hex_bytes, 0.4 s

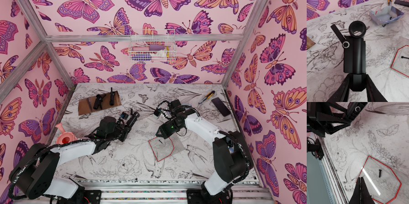R 19 770 392, -65 76 -1, 56 49 67, 0. L -150 798 449, 47 61 64, 81 0 -59, 30. Camera 884, 0 78 62, 100 1 0

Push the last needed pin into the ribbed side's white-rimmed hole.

8008067FC800800800FFF7F35B17A090576A764FFF
